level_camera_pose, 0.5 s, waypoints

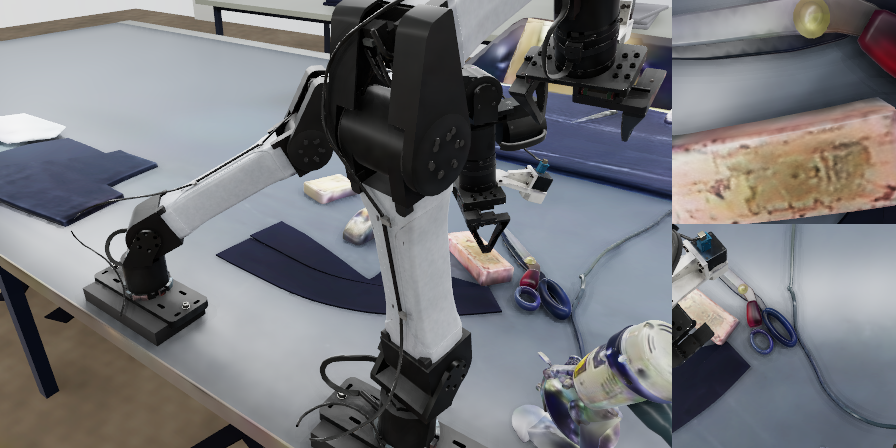R 284 209 603, 31 87 38, 78 -1 -63, 95. L 238 461 785, 16 99 5, 3 4 -100, 94. Camera 535, 0 50 87, 100 0 0
R571552401531587538578499437095 L560615446516599505503504400094

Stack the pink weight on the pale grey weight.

L560618448517599499438510422095
